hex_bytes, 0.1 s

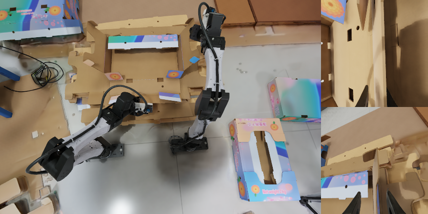R 190 695 676, -22 55 80, 94 35 1, 36. L -84 889 386, 44 62 65, 1 72 -69, 18. Camera 1017, 3 93 36, 100 -3 0

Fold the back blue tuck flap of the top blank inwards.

8007F7802800800800993800800800800800800FFF
